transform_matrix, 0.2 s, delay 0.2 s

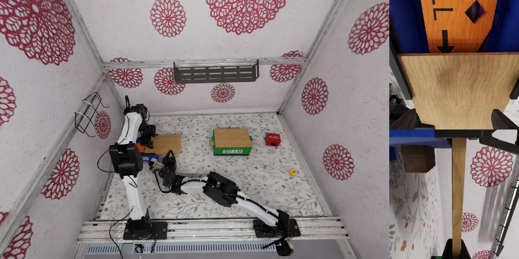R 382 208 80, 100 1 0, 0 0 100, 6. L 432 311 126, 0 -16 -99, 100 -1 1, 81. Camera -115 52 888, 64 1 -77, -2 -100 -3
right matrix: -0.011 -0.002 1.000 0.382 1.000 0.001 0.011 0.208 -0.001 1.000 0.002 0.080; gripper: 0.006
left matrix: 0.010 1.000 0.004 0.432 0.988 -0.009 -0.157 0.311 -0.157 0.006 -0.988 0.126; gripper: 0.081

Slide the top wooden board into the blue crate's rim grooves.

right matrix: -0.006 -0.002 1.000 0.382 1.000 -0.009 0.006 0.217 0.009 1.000 0.002 0.079; gripper: 0.000
left gripper: 0.080
